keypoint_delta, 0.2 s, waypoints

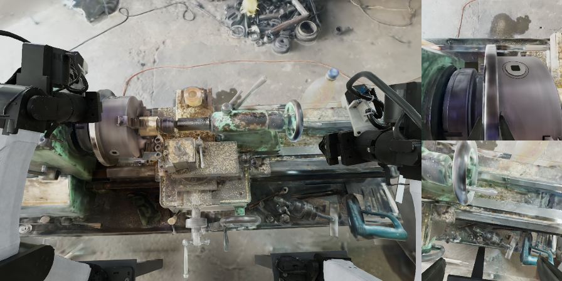R 287 529 220, -5 89 44, 98 -3 19, 87. L -289 536 312, -1 87 49, 100 -1 3, 13. Camera 1766, -1 92 39, 100 1 0

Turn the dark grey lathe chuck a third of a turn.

R459504498519513479495487518 L502519451483470542509469543
